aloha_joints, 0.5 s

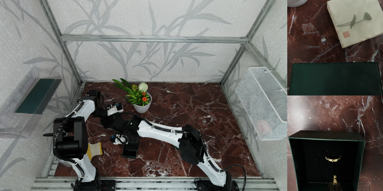R joints 65 135 118 -68 -2 -21, 196 129 58, -1 8 -100, 100 -7 -2, 3. L joints 5 101 70 -50 31 74, 348 243 93, 15 -51 -85, -95 -31 1, 84. Camera -114 75 885, 63 -1 -77, 0 -100 1
[0.083, 1.768, 1.218, -0.880, 0.537, 1.288, 0.88, 1.129, 2.353, 2.051, -1.186, -0.032, -0.366, 0.03]

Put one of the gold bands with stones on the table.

[0.083, 1.768, 1.218, -0.879, 0.537, 1.288, 0.87, 1.126, 2.321, 2.079, -1.198, -0.036, -0.360, 0.00]
